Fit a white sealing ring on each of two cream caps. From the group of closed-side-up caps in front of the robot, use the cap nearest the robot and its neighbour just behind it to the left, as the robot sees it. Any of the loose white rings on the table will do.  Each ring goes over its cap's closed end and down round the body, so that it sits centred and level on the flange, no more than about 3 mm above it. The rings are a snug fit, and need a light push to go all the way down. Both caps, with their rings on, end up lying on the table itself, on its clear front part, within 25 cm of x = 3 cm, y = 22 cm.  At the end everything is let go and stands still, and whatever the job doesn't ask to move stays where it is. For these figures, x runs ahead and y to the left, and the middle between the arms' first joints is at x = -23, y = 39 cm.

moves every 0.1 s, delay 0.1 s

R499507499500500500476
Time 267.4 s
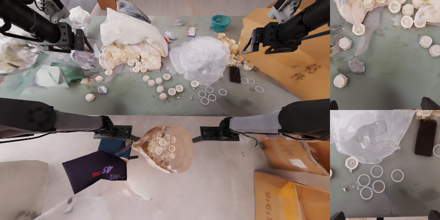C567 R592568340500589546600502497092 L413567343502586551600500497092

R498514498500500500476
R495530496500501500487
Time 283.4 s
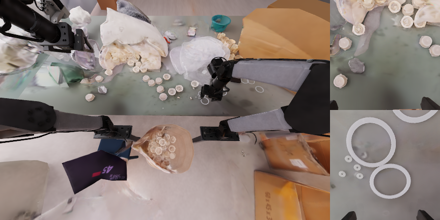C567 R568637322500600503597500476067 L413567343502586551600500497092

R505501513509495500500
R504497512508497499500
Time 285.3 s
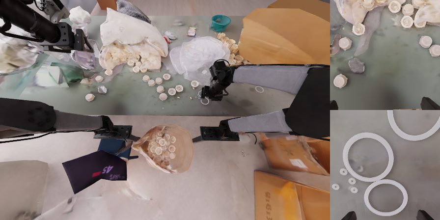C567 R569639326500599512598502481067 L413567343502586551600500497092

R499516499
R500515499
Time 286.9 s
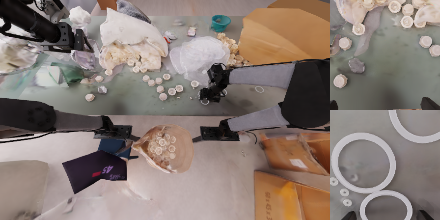C567 R569644326501600510598501481066 L413567343502586551600500497092

R499504499500500500494
R500502500500500500494
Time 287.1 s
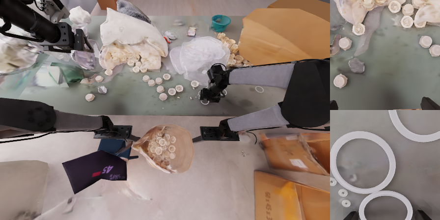C567 R570645325501600510598501481062 L413567343502586551600500497092

R500501501500500500494
R500501500500500500494
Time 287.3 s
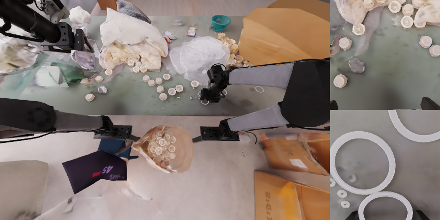C567 R570645325501600510598501481058 L413567343502586551600500497092

R500501500500500500494
R499501500500500500494
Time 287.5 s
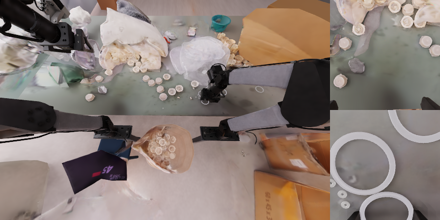C567 R570645326501599510598501481055 L413567343502586551600500497092

R499501499500500500494
R500501499500500500495
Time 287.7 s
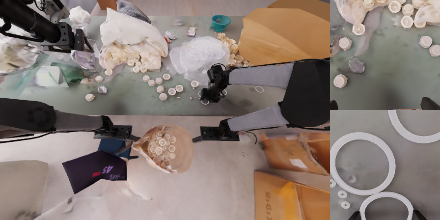C567 R570645326501599510598501481055 L413567343502586551600500497092

R500495500500500500494
R499488500500500500504
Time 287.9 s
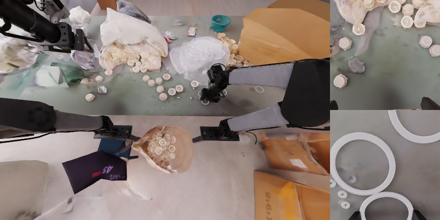C567 R570645326501599510598501481055 L413567343502586551600500497092

R491475502
R482462506
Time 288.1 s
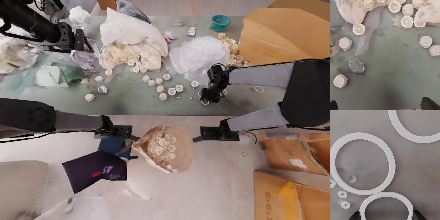C567 R569644325501600509598501481055 L413567343502586551600500497092

R461453514501498501500
R447452518502498501500
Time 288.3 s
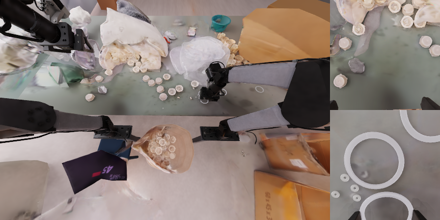C567 R564639328500599511599502484055 L413567343502586551600500497092

R435460517500499500500
R432472514496500498500
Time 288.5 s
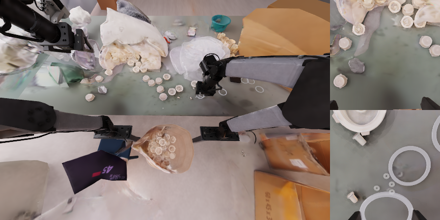C567 R552631333497599515599504489055 L413567343502586551600500497092

R430480513495501497500
R430482515497502497500
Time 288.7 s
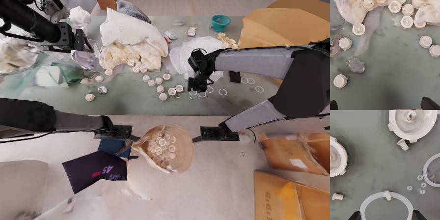C567 R539629337498599512600503492055 L413567343502586551600500497092

R429485516498501498500
R430487517498501498500
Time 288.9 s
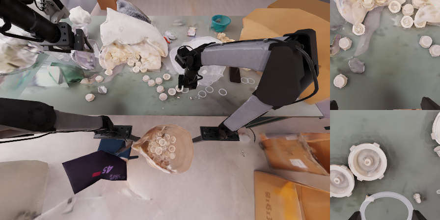C567 R526628340497599512600504494055 L413567343502586551600500497092

R435492515498501497500
R440495514498500497500
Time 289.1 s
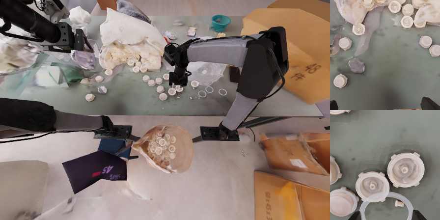C567 R513628345496599513600504496055 L413567343502586551600500497092

R450500509497500496500
R457503507497500496500
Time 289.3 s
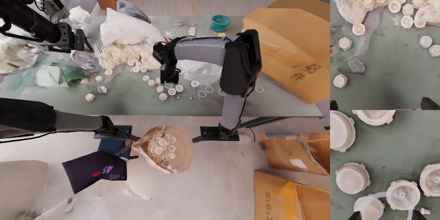C567 R502628348495599513600505498055 L413567343502586551600500497092

R471508503497500496500
R480512500497500496500
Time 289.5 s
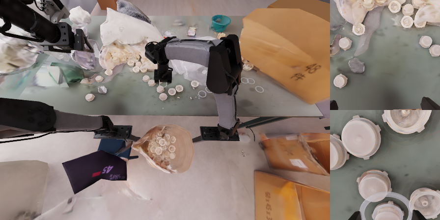C567 R494631350495599513600505499055 L413567343502586551600500497092

R492513496498501496500
R497511496498501497500
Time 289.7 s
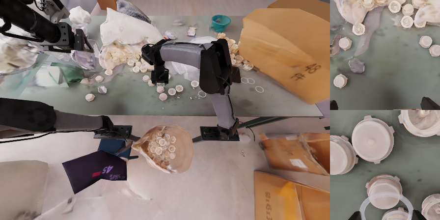C567 R493634350497599511600503499055 L413567343502586551600500497092

R499504496
R499501497
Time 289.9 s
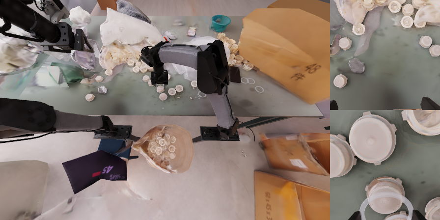C567 R493635350498599511600503499055 L413567343502586551600500497092

R499500497
R499500497
R499500497
R500500498
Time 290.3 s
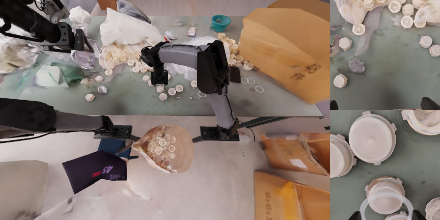C567 R492635350498599510600502498055 L413567343502586551600500497092

R500498499
R500497500
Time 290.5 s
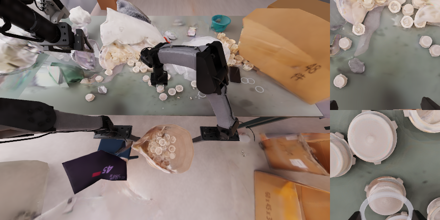C567 R492636350498599510600502498055 L413567343502586551600500497092

R501496500
R501498499
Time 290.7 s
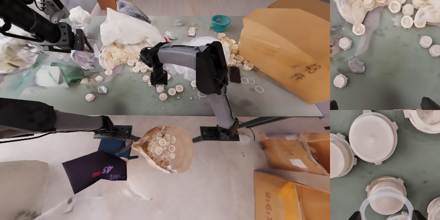C567 R492635350498599511600502498055 L413567343502586551600500497092

R502499499
hold
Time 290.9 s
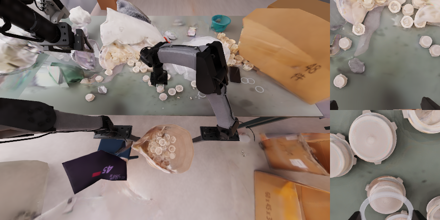C567 R492635350499599510600501498055 L413567343502586551600500497092

hold
hold
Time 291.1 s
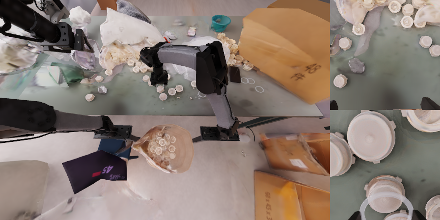C567 R492635350499600510600501498055 L413567343502586551600500497092

hold
R499503500
R498506500
R498508500
R498511500
R498514500
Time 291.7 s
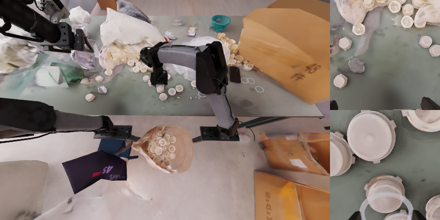C567 R492635349499600510600501498055 L413567343502586551600500497092

R498515501
R498514501
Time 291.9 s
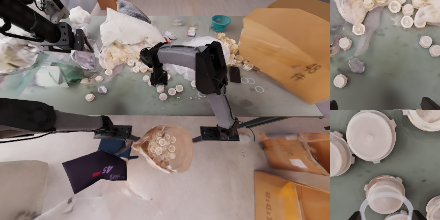C567 R492636349499600510600501498055 L413567343502586551600500497092

R499513500
R499511500
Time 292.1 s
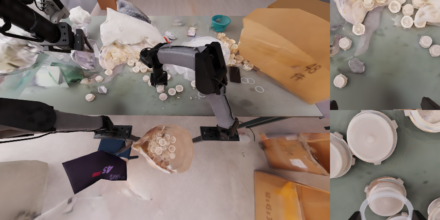C567 R492636350499600510600501498055 L413567343502586551600500497092

R499510500
R499510500
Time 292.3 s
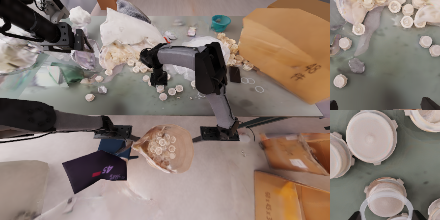C567 R492637350499600510600501498055 L413567343502586551600500497092

R499510500
R500509500
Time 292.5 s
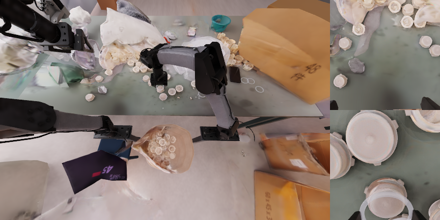C567 R492638349499600510600501498055 L413567343502586551600500497092

R499505500
R499502501
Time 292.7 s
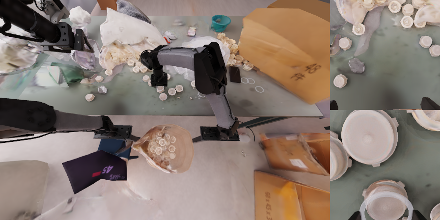C567 R492639349499600510600501498055 L413567343502586551600500497092

hold
hold
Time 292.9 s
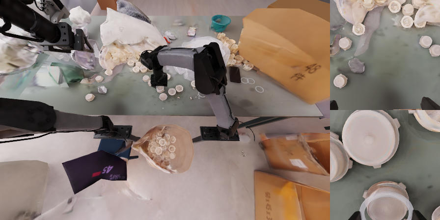C567 R492639350499599510600501498055 L413567343502586551600500497092

hold
hold
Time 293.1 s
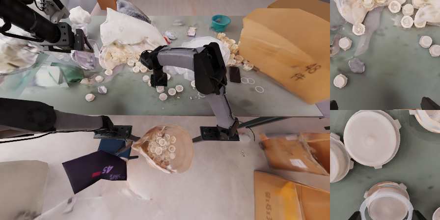C567 R492639350499599510600501498055 L413567343502586551600500497092

R501503499
R502505498
R502508499
R500507500
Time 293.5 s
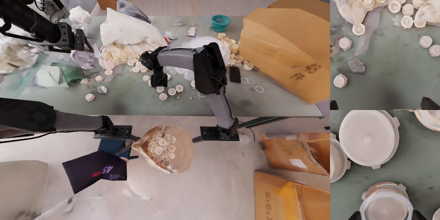C567 R493641349500600510600501498055 L413567343502586551600500497092

R499507501
R498508501
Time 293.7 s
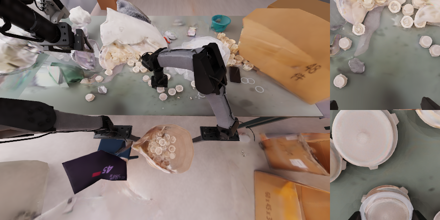C567 R492642349499600510600501498055 L413567343502586551600500497092

R499509501
R499510501
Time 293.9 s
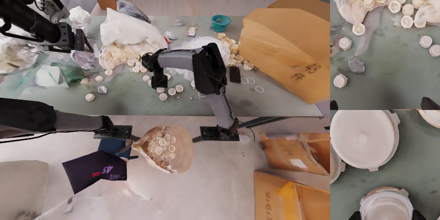C567 R492643349499599510600501498055 L413567343502586551600500497092

R499508501
R500503501
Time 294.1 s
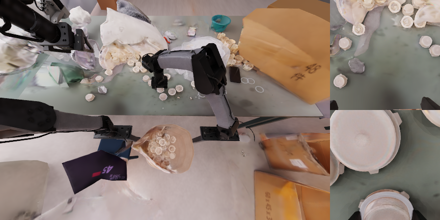C567 R492643349499599510600501498055 L413567343502586551600500497092

R501501500
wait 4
R500494500
R500487500
R501472499
R502456497
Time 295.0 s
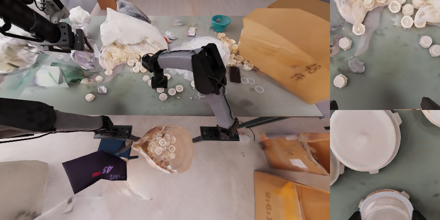C567 R492643349499600510600501498055 L413567343502586551600500497092

R510442487
R519433476
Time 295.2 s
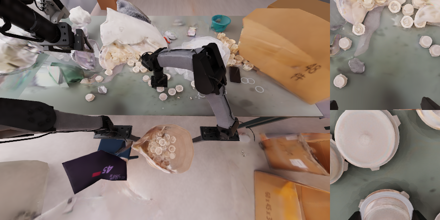C567 R492639349500600510600501498055 L413567343502586551600500497092

R533439459
R542449448
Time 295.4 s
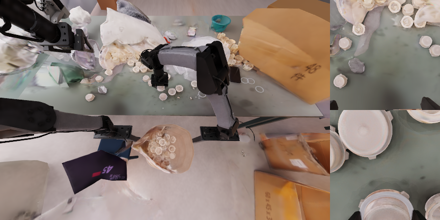C567 R496633345500600509600500498055 L413567343502586551600500497092

R545472444
R539491451503501502500
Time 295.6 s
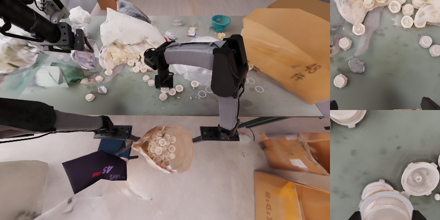C567 R505628333503600507600497499055 L413567343502586551600500497092

R526508465504501504500
R516516476505502506500
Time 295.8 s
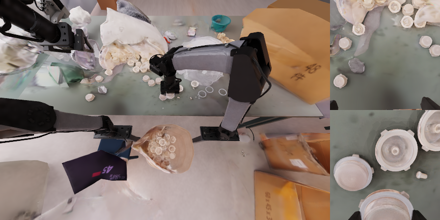C567 R512632324506600505600494499055 L413567343502586551600500497092

R504517491506502508500
R497515499507501508500
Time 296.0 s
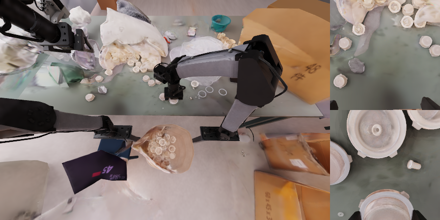C567 R516638320507600504600493499055 L413567343502586551600500497092

R490507506507501509500
R488502508507501508500
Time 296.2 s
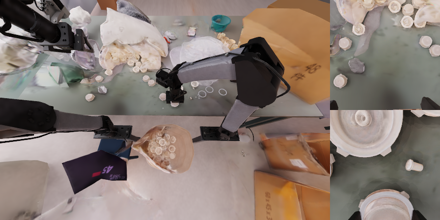C567 R516642320505600506600495498055 L413567343502586551600500497092

R490499507505500507500
R493500505504500505500
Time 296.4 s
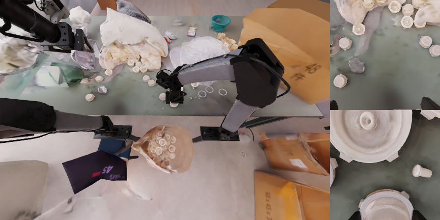C567 R515643321502600508600498498055 L413567343502586551600500497092

R495500503503500503500
R497501502502500502500
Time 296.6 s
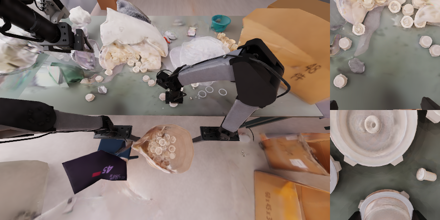C567 R515643321501600509600499498055 L413567343502586551600500497092

R498501501
hold
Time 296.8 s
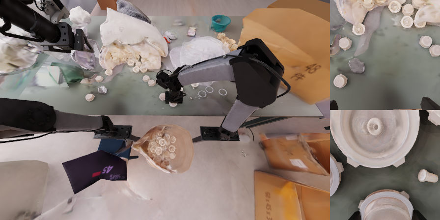C567 R514643321501600509600499498055 L413567343502586551600500497092

hold
hold
R499499500501500501514
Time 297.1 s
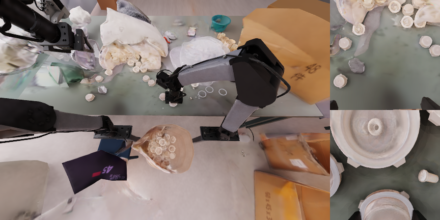C567 R514643321501600509600499498055 L413567343502586551600500497092

R499499500501500501514
R499493500501500501510
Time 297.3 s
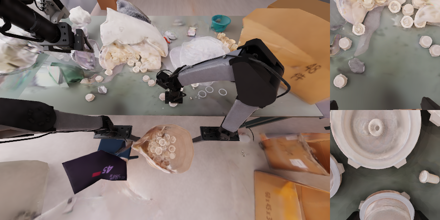C567 R514644322500600510600500498067 L413567343502586551600500497092

R499487500
R499474500
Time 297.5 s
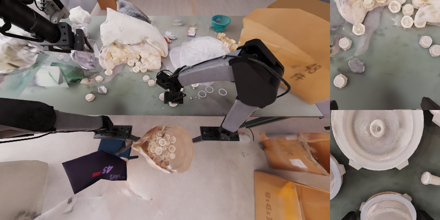C567 R514644322500599510600500498067 L413567343502586551600500497092

R499462500
R499446501
